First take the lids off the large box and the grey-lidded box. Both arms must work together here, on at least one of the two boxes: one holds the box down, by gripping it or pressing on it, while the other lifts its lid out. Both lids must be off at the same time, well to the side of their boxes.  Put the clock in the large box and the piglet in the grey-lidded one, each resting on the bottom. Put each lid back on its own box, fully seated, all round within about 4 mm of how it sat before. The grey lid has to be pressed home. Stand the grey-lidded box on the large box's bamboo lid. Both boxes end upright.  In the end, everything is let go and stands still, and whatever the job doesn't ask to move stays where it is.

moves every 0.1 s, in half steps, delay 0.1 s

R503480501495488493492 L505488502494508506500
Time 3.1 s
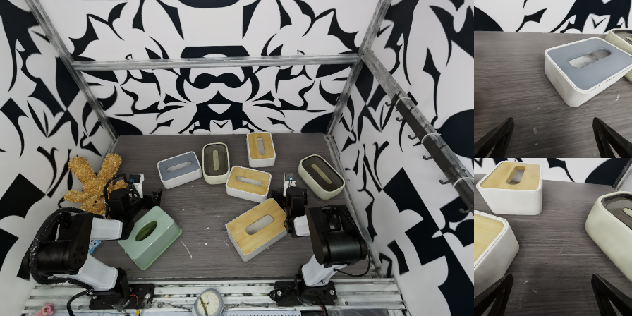C551 R551711381504550586600492500095 L407707380516543589599492486095

R503460503491476486492 L511474507485518512500
R505416507483450470476 L523444517473538525500
R504376516479426459480 L534420524464554534500
R489376504470410451472 L544440516453562540494
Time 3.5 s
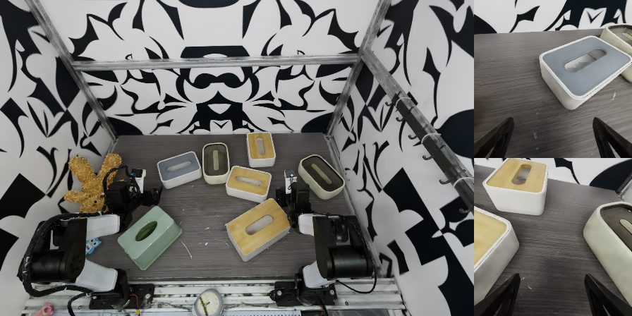C551 R554699384497554584597481516069 L409697386522550584597500475095

R470408477457402447482 L551482494441564543494
R434472435444398450482 L564532483429566545492
R411508407439398454491 L574556486422570548495
R391538380437398455487 L579560495422572549493
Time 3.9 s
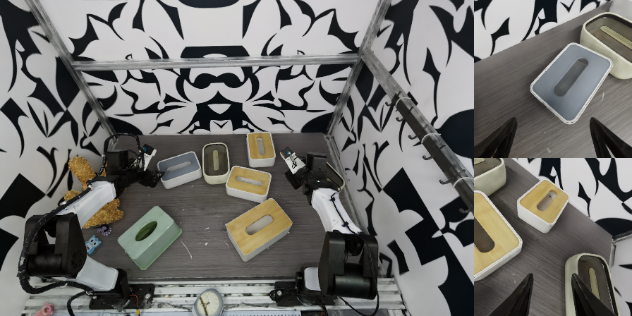C551 R550682384479568570573463557043 L417690394530572562583512446086

R376546364439396454491 L576554498427572552495
R382542349444396452486 L566550495431570551494
R401532349449398448490 L557548488433566550500
R426526350456400444486 L535540474441552543500
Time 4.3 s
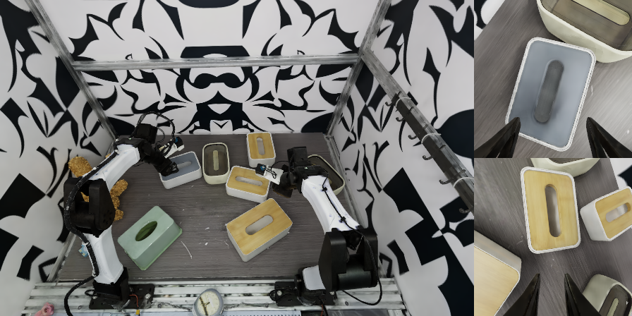C551 R532687369469587539530470591028 L430694403528590534560511421079

R444522350461402440491 L517534460449540535500
R465520355467408438488 L497524444458526524500
R481516364471412438492 L487512447469514515500
R500510394479432448494 L483510453477506508500
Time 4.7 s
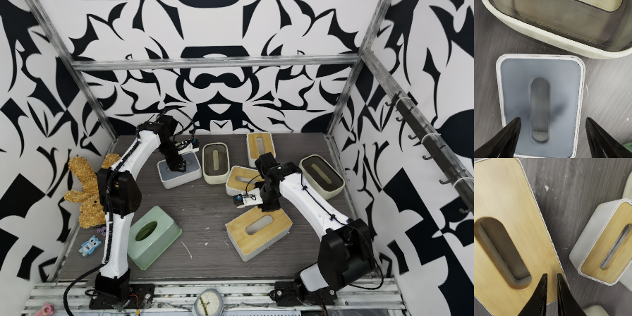C551 R518690348482598510474485595012 L437698404518597514541505409078

R512504421485448459500 L488506466483504506500
R520496455490472472500 L491504476488502502500
R520494474492486484500 L492504479488502502500
R516492486494494489500 L495504485492502501500
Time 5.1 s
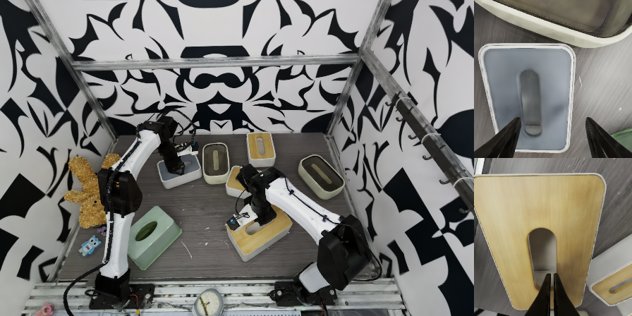C551 R517692337499600501448498585006 L435699400516598508539501408078

R511492490495496493500 L495504491
R509492490496496495500 L496506495
R509492490496498495500 L497504499
R507492491496498495500 L498504501
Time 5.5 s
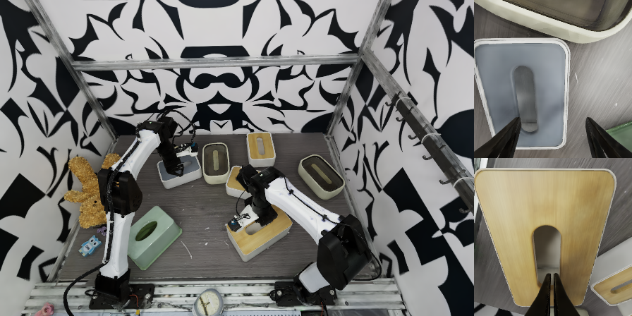C551 R518692336500600501447499585006 L435698399515599506539499408078

R504494494 L501504502
R502498495
hold
L503496501
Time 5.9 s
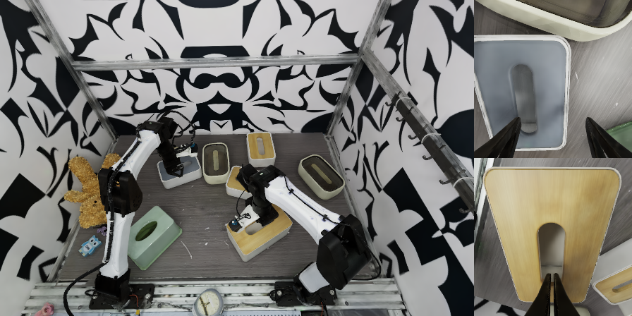C551 R518691336502600500447501585006 L435699399515599505539498408078

L503496501
L503498501
L503496501
L503496501
R500516500 L503516501
R500530500 L504534499502496499500
R502546499 L506552498
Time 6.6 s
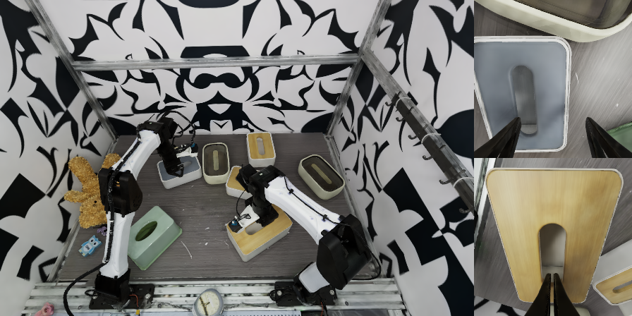C551 R518692335502600499446502584006 L435701399515599504539498408078

R501554502 L510546503
R498546505 L512522515510498498500
R495538510 L514510516512498498500
R493524511504500505500 L511498513510498498500
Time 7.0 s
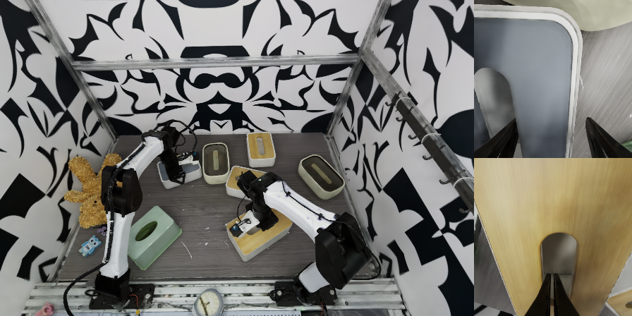C551 R519699334503600498446504584006 L434711398515599502539496408078

R495516508 L510496505506498500500
R498510505 L508490504506498500500
R499508503 L506490500
R501508502 L506488498
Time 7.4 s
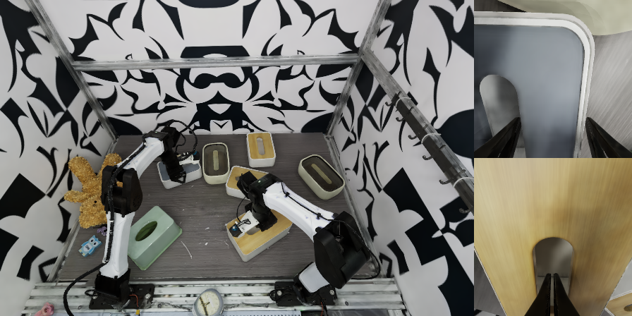C551 R518700335502600499446502584006 L435713399515599504540497408078

R501508502 L506488498
R500506500 L504484501
L504482501
L501482502
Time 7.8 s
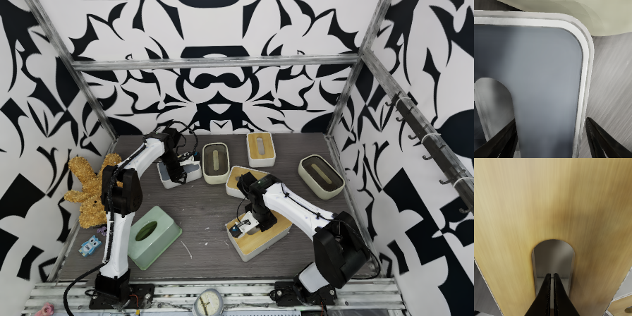C551 R518701335502600499446502584006 L435713399515599504540498408078

L498490501
hold
L497506497
L497506497
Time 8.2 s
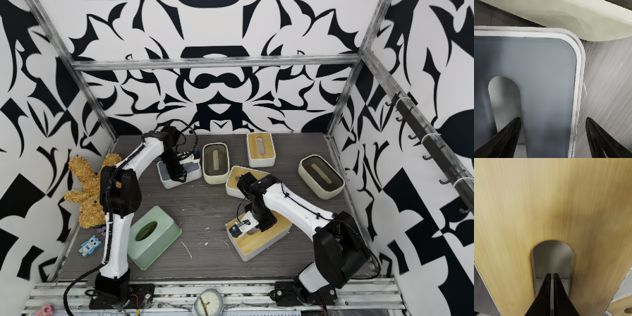C551 R518701335502600500446501584006 L436710399516599506540499409078

L497504499
hold
hold
R502500499500502500524 L498502505500500500460
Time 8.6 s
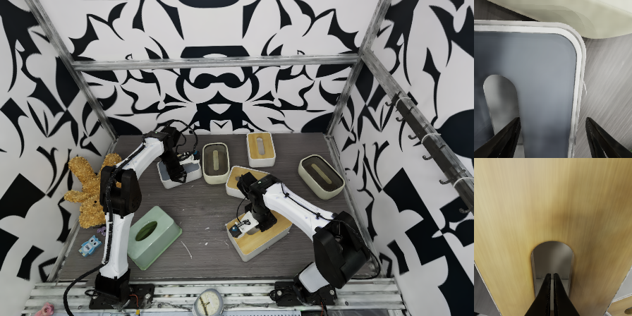C551 R518701335501600499446501584006 L435711399515599506540499409078

R502502499500502500524 L497502510500500500460
R502502499502500499514 L497500510500500500479
R502502499501500497511 L501498508499502498490
R502486499501500497511 L499488504499500498490
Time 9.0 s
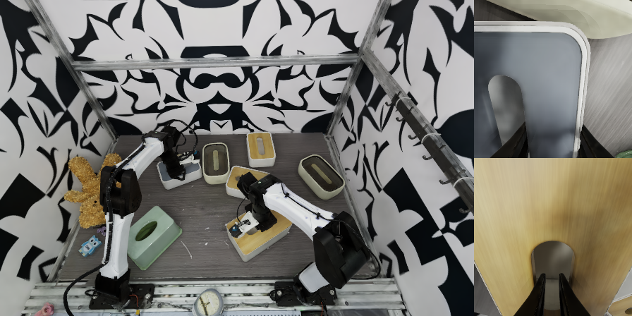C551 R518701335501600499446501584018 L435710399515599506540499409050

R502468499499500498511 L497480499499498498490
R503442501499500498511 L488482479497482499490
R506418504502500499511 L477480461499468498490
R526432512502518499511 L478480451502456499490
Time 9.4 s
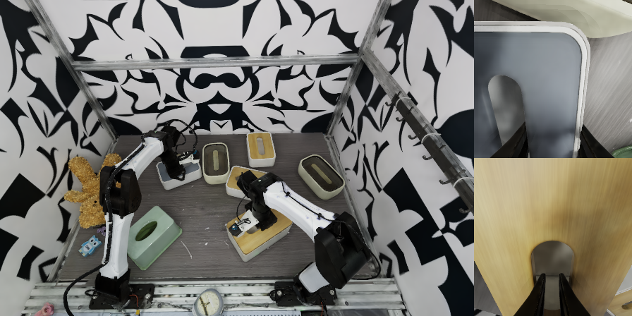C551 R518697336501600499446501584018 L435710397515599504543498410050

R549454516499536498511 L479476454506450500490
R585478524497564497511 L493480469508444499490
R605486536499582498511 L508486474510442498490
R617490536502594499511 L525488474510434498490
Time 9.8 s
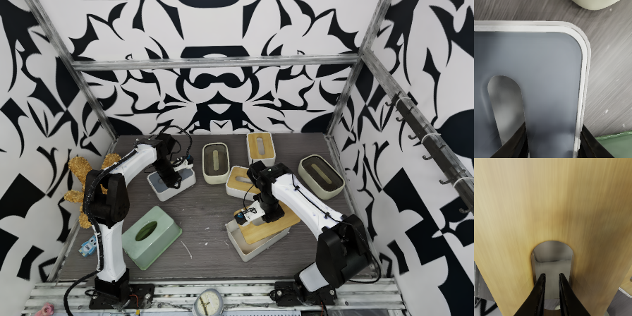C551 R527693340502600498465503594018 L431709386512599504563496423050

R621494528504598499511 L540490469511426500490
R622498513504600499511 L544488480511424500490
R622500507504600499511 L536488493511424500490
R622500496506600498511 L520496508510440498490
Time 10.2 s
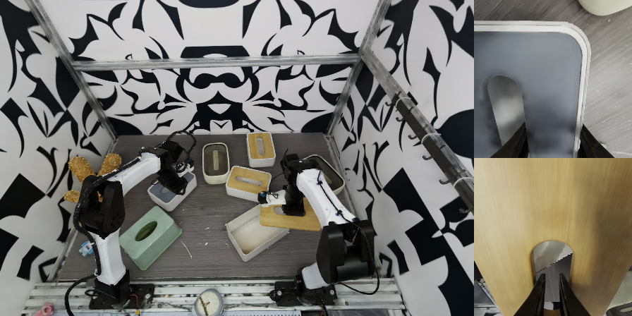C551 R548693344501600496518504598018 L438709378508599508584498446050

R620500491506600498511 L507506512508458499490
R616500479506600498511 L497514514509474501490
R613500472506600498511 L497518514509486501490
R593506470506592498511 L497512514507492502490
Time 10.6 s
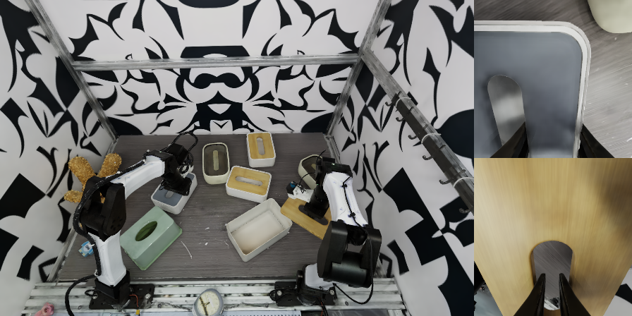C551 R572695340499600495572504570018 L440711378506599512593499464050

R573512473507586495511 L497506510504494501490
R551526482507560495511 L496504508
R541536489507540495511 L496504508
R530562500507522495511 L498504507
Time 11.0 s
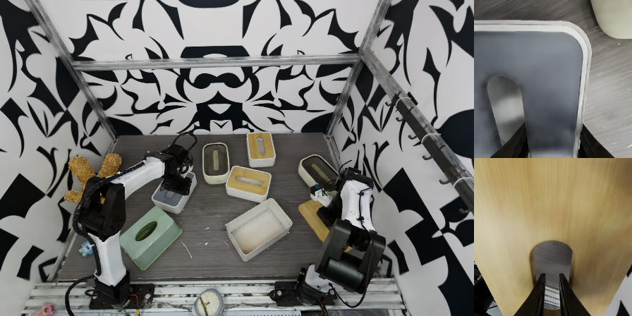C551 R581700334498600494591504542019 L440711378506599513594499465050

R520584510509510495511 L498504507
R514584516509504495511 L498504507
R515574522509502495511 L498504507
R519554529512502493511 L498504507
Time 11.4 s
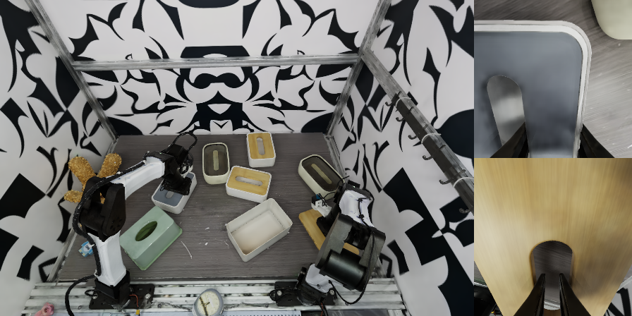C551 R582713331497600493593506536019 L440711378506599513594499466050

R517548528512502493511 L499504504
R515530524511502494511 L500504506
R512514521507502495511 L499504504
R511500519507502495511 L498504505
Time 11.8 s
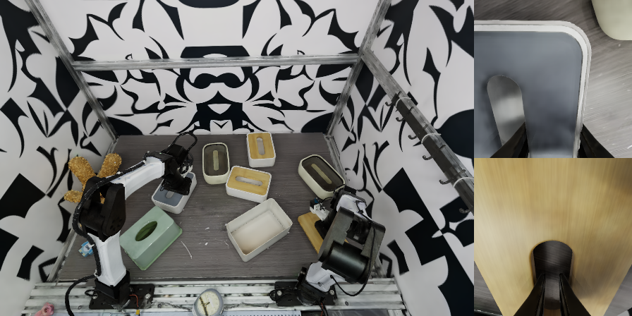C551 R583721333498600496593503536019 L440711378506599513594499466050

R510498516505502496511 L499504504
R507498512503502497511 L499504504
R506498511503502497511 L499504503
R505496509502502499511 L499504503
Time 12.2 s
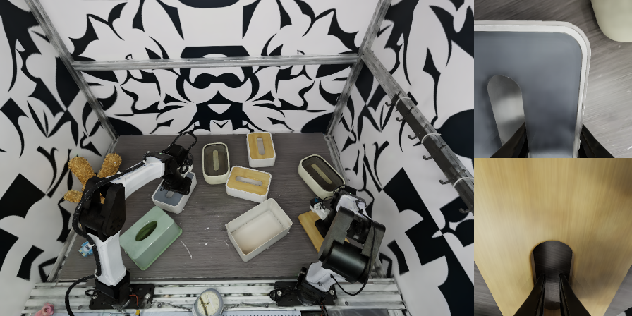C551 R583721334499600497593502536019 L440711378506599514594499466050

R505496507502500499511 L499504503
R504496505502500499511 L499504503
R504496505502500499511 L499504503
R504496505502500499511 L498504501
R502496506502500499511 L498504501
R501498504500500500511 L498504501
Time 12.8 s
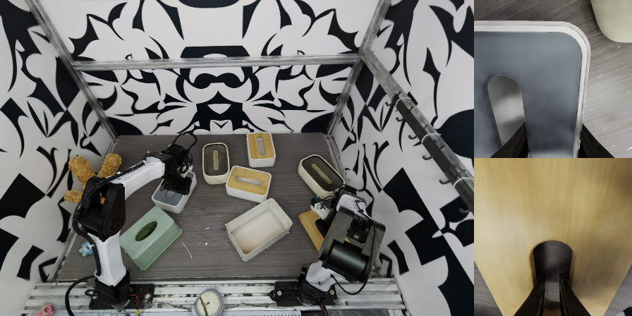C551 R584720334499600498594502535019 L440711378506599514594499466050

R500500500500500500511 L498504501
R500500500500500500511 L498504501
R499500498500500500511 L498504501
R499500498500500500511 L500504500
R499498498500500500496 L500502500501502502515
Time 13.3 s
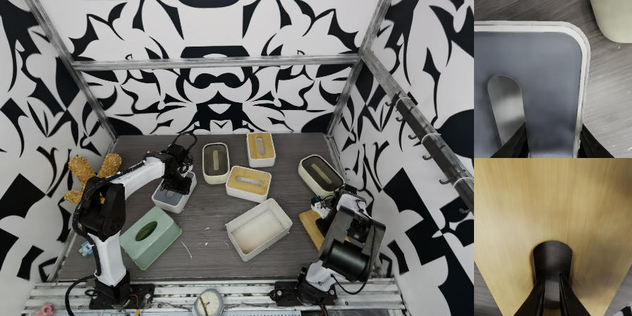C551 R584720335499600498594501535019 L440711379506599514594499466050

L498502501501502502515
R499494498 L499498496498502501511
R499492498 L503494486493502498500
R499470498 L503478480490502497500
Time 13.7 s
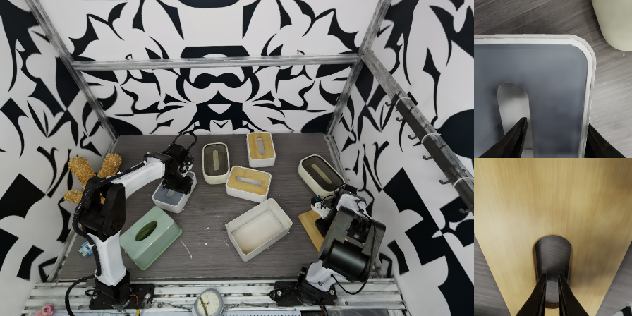C551 R584720335499600498594501535016 L439711381504598518594502467063

R499446498 L502460476490502497500
R498400501513482500506 L502446476487502494500
R496366495523464500506 L502434476488502491500
R487356498532446501508 L503424478480504480500
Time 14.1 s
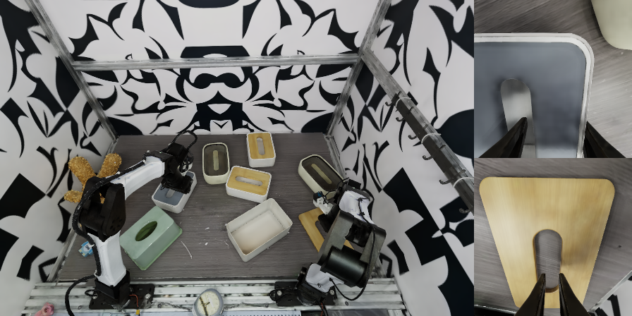C551 R586708337502600505592496539021 L439708381503598517594502467063

R474364505534436505500 L499420475473504472500
R458404530528426501500 L483428483465504462484
R448436551526422495500 L472454482459506457484
R431470585528418490500 L460486478451510454472
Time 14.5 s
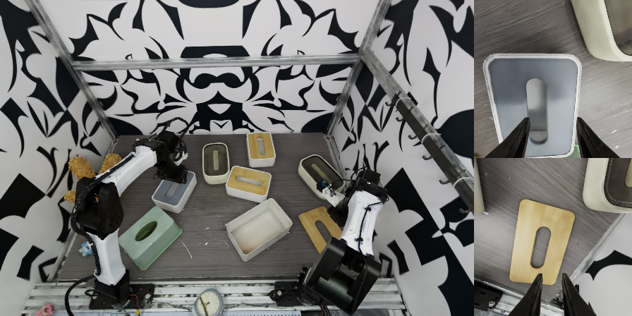C551 R585690341501597522579486559025 L437698385514598514594491468052

R418482613533416486500 L457498475449512453480
R406486634541418483500 L468492476453514451476
R401490642545420484500 L478482476460514453486
R390490638550424486500 L504484464467512461486
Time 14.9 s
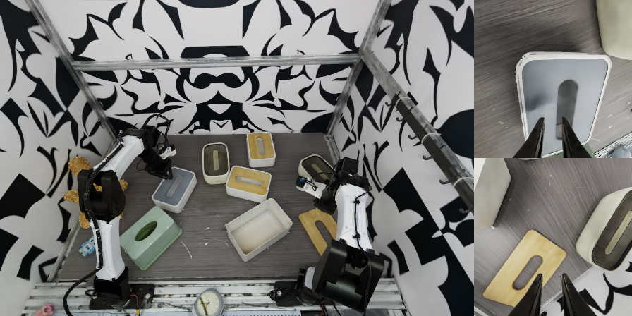C551 R571688355493594534547473584025 L425701389530595497591471471019

R379490629551428488500 L523490458474510469493
R365492615550430492500 L534496454478508476490
R357496605547432496500 L537500461484504480494
R350496591546434498500 L533500462485502482500
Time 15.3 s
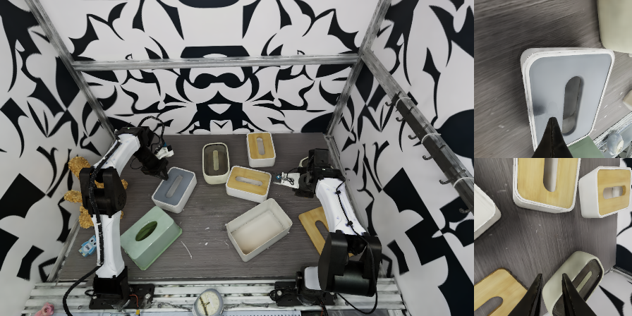C551 R551687373482585549512453587025 L423703388537592489587461470000

R344494580547436500500 L530492470488502483500
R336492564546436504500 L525478480492500484500
R333490554545438507500 L522476479491500486500
R330488541544438510500 L522476479491500486500
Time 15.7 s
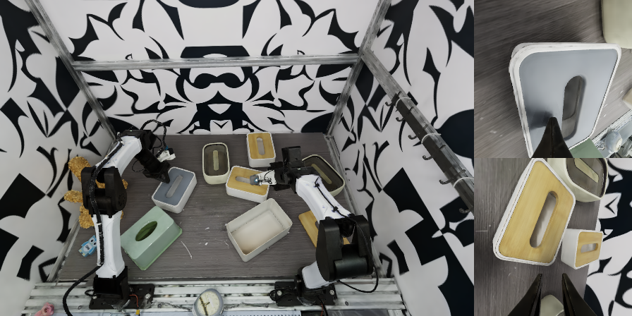C551 R526688383464576555484437576025 L425705387538591487587459471000

R328488530544440510500 L522476477491500486500
R325484517543442512500 L520478478491500488500
R324478508544442516500 L515480482492500490500
R323472498543444518500 L510484488495502493500
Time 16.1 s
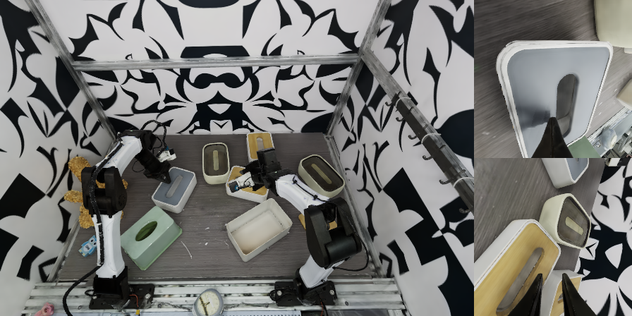C551 R500690385444566551466426558025 L427704385542589485585455472000

R323466492544444520500 L504486494
R323462481542446523500 L500490500
R325462470541446525500 L498496501
R344480467537452525500
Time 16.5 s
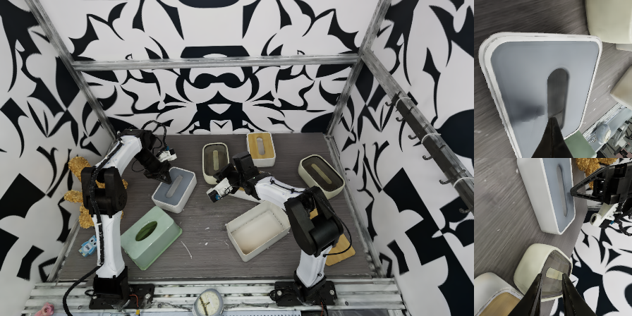C551 R470691380425553539458416534025 L428702384544588482583452472000

R361496469534458524500
R397530486526474518500
R423552500520484514500
R448550508517492513500
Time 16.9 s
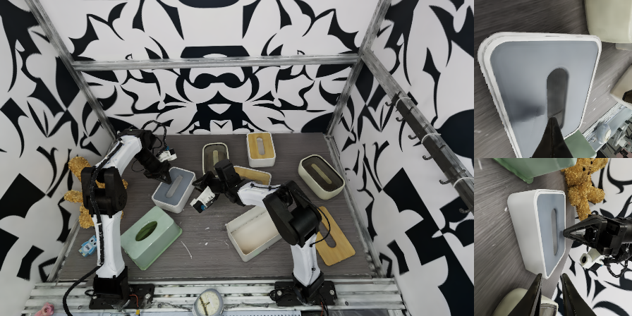C551 R454699375416546529459411521025 L428702384544588482583452472000

R460538512515496512500
R470506511515498512500
R475486507515498512500
R481478505514498510500
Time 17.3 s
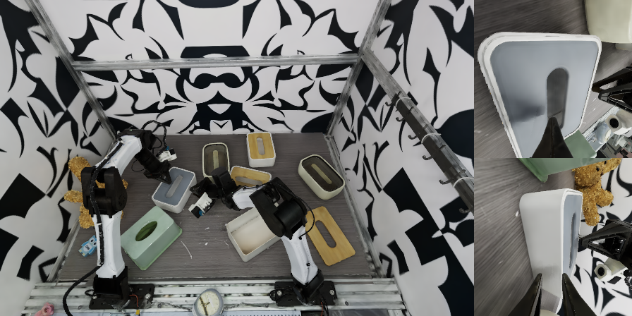C551 R451706376415545529459411519025 L428702384544588482583452472000

R482480504512498509500
R485486501508498505500
R485488501508498505500
R487492500506498504500
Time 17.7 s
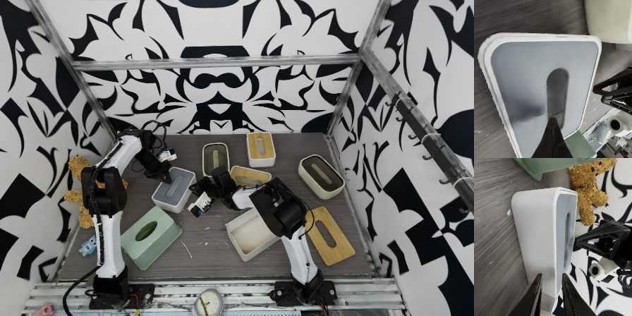C551 R450705377414542530462409516025 L428702384544588483583452472000

R492496501
hold
hold
hold
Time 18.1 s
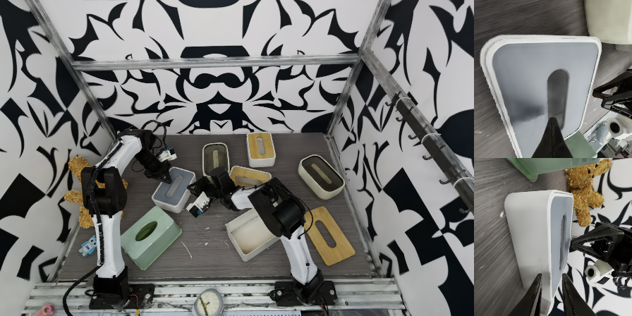C551 R449704377413539530463408514025 L428702384544588483583453472000

hold
hold
R500502500 L509506495
L516514492
R498502501 L520524491
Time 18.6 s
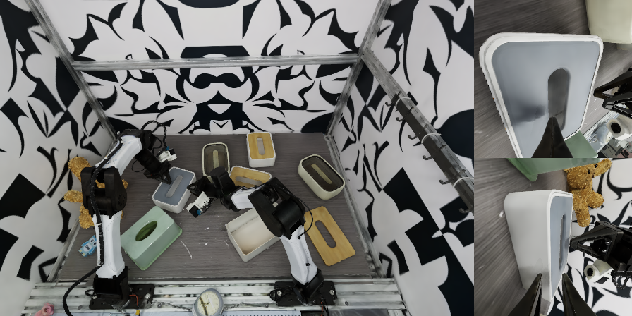C551 R449704377413539531463408513025 L428703383544588482583453471000

R498504501 L524532496
R496508501 L522534501
R494510500 L518534504
R490512502 L515526507502494499514
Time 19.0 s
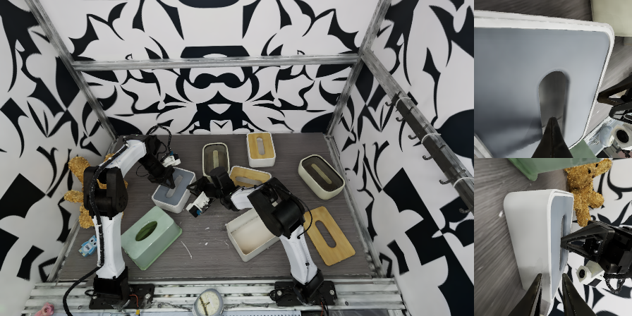C551 R448704377413539530463408513025 L431708381543588481583453471000

R489510504 L513520508504494499506
R486510507 L510512509504496499500
R484508510 L508516505
R486506509 L506512506
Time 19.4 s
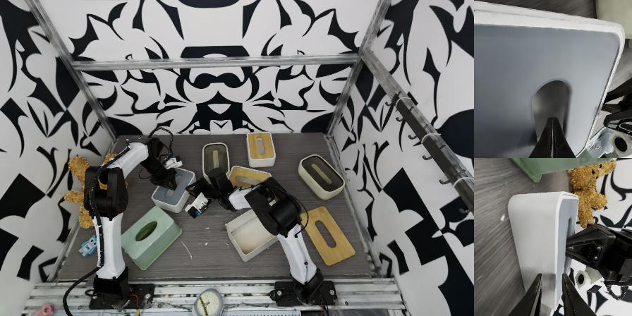C551 R446707377413540530462408514025 L433711381543589483583453470003

R489504506 L506510504
R493500505 L505508502
R495500504 L506508500
R498498505 L506510500
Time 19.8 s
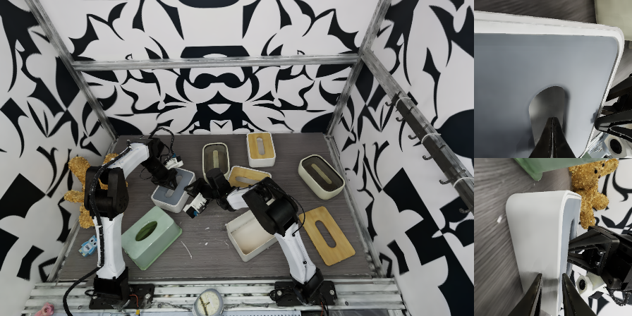C551 R444708378413540530462408513025 L433711381543589483583454470003

R497498503 L506508500
R497498503501502502490 L506508500497496497500
R497498503501502502490 L506508500496496495500
R497496503501502502487 L506506500494496494500
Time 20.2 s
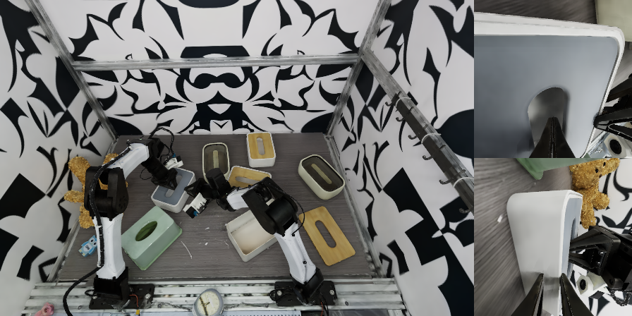C551 R444708378413540530462408513018 L433711382543589484584454470003

R498498501498502501491 L508504497493498492500
R500504500498500501495 L509504495492498490500
R501510497 L512504493491498488500
R501520497 L512504493491500488500
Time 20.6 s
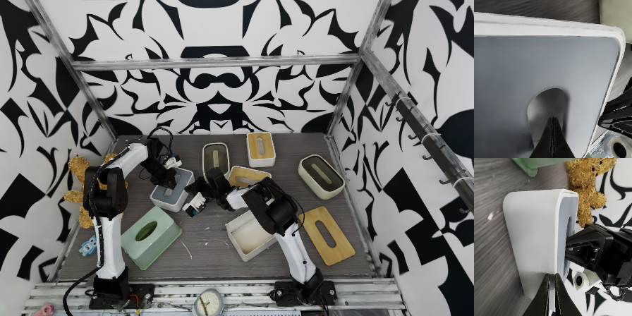C551 R444707379413538531464408512009 L432711382543589485584455471002

R501528497 L512502493491500486500
R503528497 L514502493491500488500
R504526494496500495500 L515502495491500488500
R506526494494500494500 L516504492491500488500
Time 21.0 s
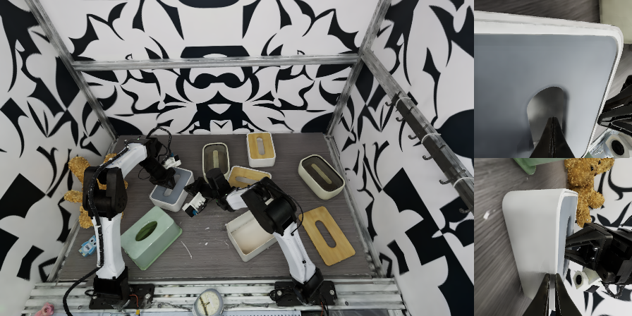C551 R443707379412536531465407511009 L431711382544588485584453471002

R506526494494500494500 L516504492492500490500
R506526494494500494500 L516504492493500492500
R506526494494500494500 L516504492493500492500
R506526494494500494500 L516504492493500492500
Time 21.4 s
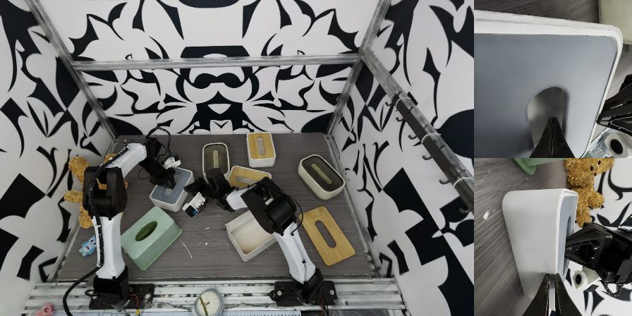C551 R443707379412536531465407511009 L431711382545588485583452472002

R506526494494500494500 L514504493494502494500
R506526494494500494500 L514502493496502495500
R506524494494500494500 L514502493496502495500
R506524494494500494500 L512502493
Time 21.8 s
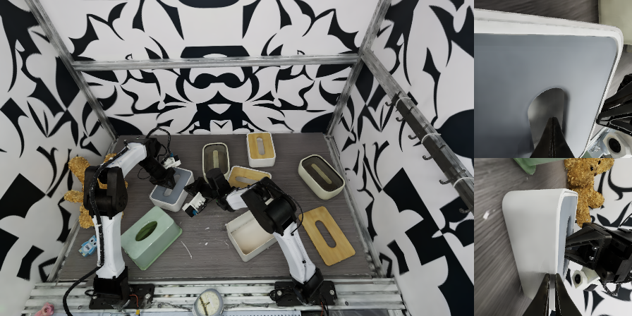C551 R443707379412536531465407511009 L431711382546587484583451473002

R506524494494500494500 L512502493
R506524494494500494500 L512502493
R506524494494500494500 L512502493
R506524494494500494500 L512502493
R506524494494500494500 L512502493
R506524494494500494500 L512502493
R506526494494500494500 L516500492494502489500
R506530494494500494500 L522498490491502482500
R506530494494500494500 L524494489489502476500
R506532494494500494500 L526490489490502474505
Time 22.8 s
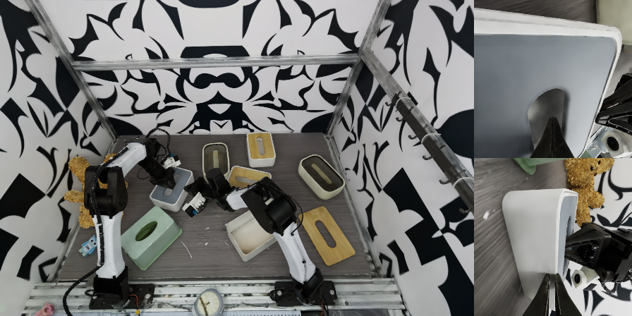C551 R443707379412536531465407511009 L431711382549585482581448474001

R506532494494500494500 L524484489492502477509
R506532494494500494500 L524480489492502479510
R506532494494500494500 L522476490493500481523
R505532492494500494500 L524470489493500481523
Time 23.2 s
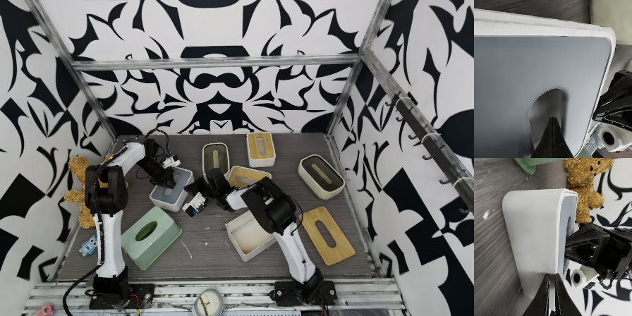C551 R443707379412536531466407511009 L432711382553582480578443474001

R505532492494500494500 L524466489493500481525
R505532492494500494500 L522460490493500481525
R507532491493500492500 L522452490495498485524
R507532491493500492500 L520446491497498486524
